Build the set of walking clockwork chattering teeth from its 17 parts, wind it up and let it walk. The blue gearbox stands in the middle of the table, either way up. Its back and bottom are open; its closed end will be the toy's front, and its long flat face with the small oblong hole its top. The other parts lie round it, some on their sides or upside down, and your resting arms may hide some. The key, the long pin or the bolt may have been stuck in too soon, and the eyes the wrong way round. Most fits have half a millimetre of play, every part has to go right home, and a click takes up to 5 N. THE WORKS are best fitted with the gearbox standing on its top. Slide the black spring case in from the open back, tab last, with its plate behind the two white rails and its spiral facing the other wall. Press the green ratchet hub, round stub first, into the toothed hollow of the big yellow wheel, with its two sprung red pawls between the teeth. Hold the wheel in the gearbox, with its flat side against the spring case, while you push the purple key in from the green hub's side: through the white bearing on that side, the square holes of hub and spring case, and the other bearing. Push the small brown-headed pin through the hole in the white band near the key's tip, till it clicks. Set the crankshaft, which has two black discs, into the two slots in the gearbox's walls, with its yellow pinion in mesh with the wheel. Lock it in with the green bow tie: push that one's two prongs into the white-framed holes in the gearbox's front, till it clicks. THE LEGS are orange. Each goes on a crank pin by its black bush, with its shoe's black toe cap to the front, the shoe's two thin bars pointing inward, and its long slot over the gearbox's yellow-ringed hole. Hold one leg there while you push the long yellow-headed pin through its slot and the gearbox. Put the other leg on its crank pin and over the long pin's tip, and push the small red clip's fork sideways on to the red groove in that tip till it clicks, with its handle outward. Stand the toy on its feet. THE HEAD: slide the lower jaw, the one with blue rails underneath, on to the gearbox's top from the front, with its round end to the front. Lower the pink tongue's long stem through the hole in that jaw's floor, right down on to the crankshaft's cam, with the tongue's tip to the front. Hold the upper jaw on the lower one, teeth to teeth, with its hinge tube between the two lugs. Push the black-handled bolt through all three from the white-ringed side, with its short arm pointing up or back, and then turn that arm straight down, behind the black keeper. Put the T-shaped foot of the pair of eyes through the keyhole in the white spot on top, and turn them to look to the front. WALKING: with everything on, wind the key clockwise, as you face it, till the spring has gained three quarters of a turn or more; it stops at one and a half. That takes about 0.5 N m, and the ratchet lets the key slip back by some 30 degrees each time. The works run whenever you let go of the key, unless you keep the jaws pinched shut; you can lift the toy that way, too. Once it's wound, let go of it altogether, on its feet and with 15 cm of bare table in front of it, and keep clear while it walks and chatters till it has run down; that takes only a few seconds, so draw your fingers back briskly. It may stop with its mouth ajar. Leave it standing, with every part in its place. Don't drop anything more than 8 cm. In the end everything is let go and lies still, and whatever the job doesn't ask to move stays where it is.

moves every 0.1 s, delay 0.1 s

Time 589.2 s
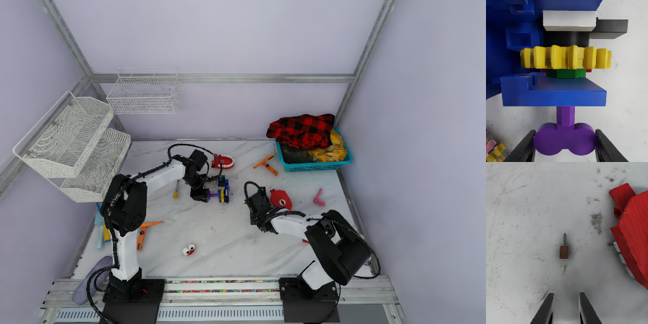C552 R521721348500584554600498504023 L462714366527596501505499400054

R496484514522505505500
R496486512518505504500
R497486513513505504500
R496484516510505504500
